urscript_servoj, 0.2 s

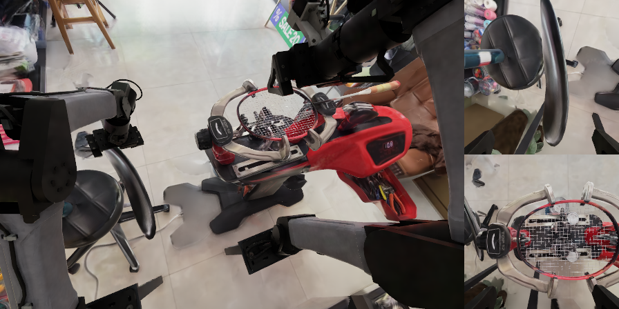R joints -13 78 98 -84 -4 -12, 279 -275 1242, 45 -1 -89, 0 -100 1, 92. L joints -19 137 96 -47 -19 -32, 437 141 887, 12 31 -94, 23 -93 -27, 92. Camera 46 -10 1503, 38 -30 -88, -35 -92 17
servoj([-0.2219, 1.3533, 1.7142, -1.4651, -0.0785, -0.2025]) # right
rq_move(0) # right
servoj([-0.3332, 2.3902, 1.6767, -0.8264, -0.3279, -0.5530]) # left
rq_move(0) # left

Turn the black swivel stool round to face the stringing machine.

servoj([-0.4179, 2.5723, 1.6605, -0.7016, -0.4652, -0.7440]) # left
